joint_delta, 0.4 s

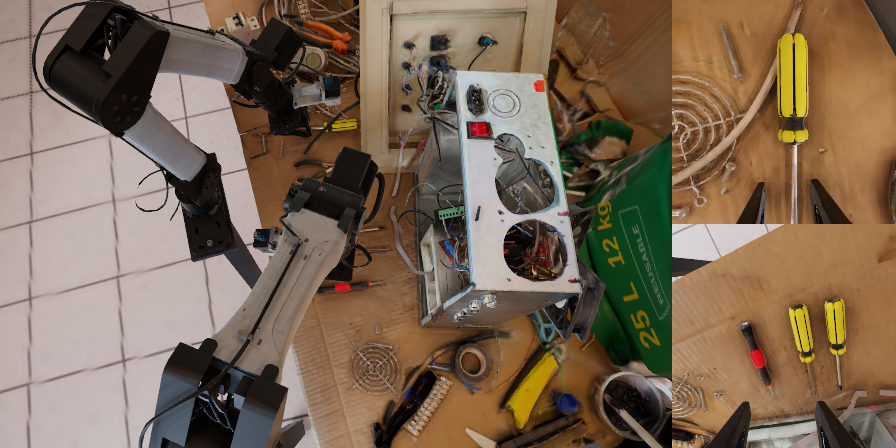R joints 52 100 76 -62 0 -105, 203 32 105, 5 6 -100, 39 92 7, 48. L joints 37 80 30 -21 18 42, 231 341 18, 42 -6 -90, -14 -99 0, 33. Camera 146 -170 817, 10 34 -94, 96 -28 0

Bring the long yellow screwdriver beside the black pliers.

R500500500500500500501 L500500500500499500467
